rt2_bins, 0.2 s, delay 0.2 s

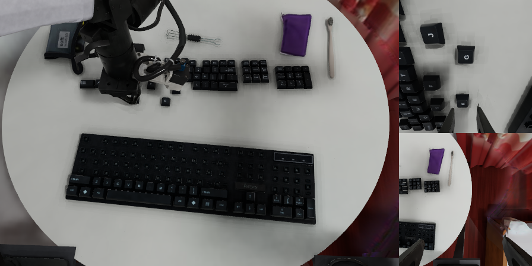R 280 -354 295, 45 2 -89, -1 -100 -3, 92. L 337 138 34, -2 1 -100, -100 1 2, 24. Camera 26 -13 535, 42 3 -91, 3 -100 -2

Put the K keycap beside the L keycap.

0 128 128 128 128 128 128 0 129 128 124 128 127 128 190
